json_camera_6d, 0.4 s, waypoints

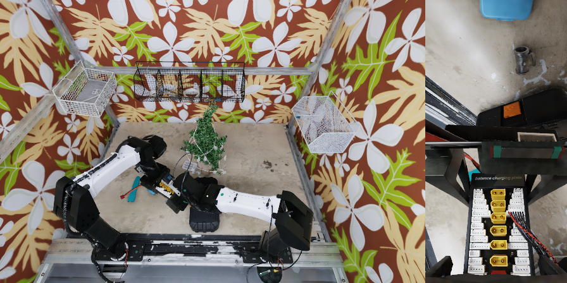R -158 217 776, -64 14 76, 52 -65 55, 85. L -226 193 819, 17 73 67, 52 -64 56, 67. Camera 890, 0 -64 -77
{"right": {"position": [-0.158, 0.217, 0.776], "rotation": [-0.569, -0.746, -0.346, 0.518, -0.652, 0.554], "gripper": 0.085}, "left": {"position": [-0.226, 0.193, 0.819], "rotation": [-0.836, -0.252, 0.488, 0.522, -0.639, 0.565], "gripper": 0.067}}

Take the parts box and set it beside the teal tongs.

{"right": {"position": [-0.154, 0.220, 0.776], "rotation": [-0.582, -0.742, -0.333, 0.518, -0.654, 0.551], "gripper": 0.086}, "left": {"position": [-0.228, 0.192, 0.816], "rotation": [-0.834, -0.255, 0.490, 0.524, -0.643, 0.558], "gripper": 0.026}}
